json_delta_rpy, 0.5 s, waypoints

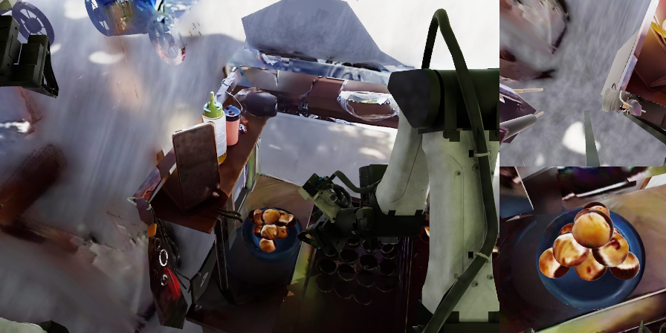R 352 -142 -112, 47 60 -65, 78 -63 -2, 62. L 269 269 304, 47 0 -88, -2 -100 -1, 92. Camera -130 -11 542, 72 -1 -70, -4 -100 -3

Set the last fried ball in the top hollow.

{"done": true}
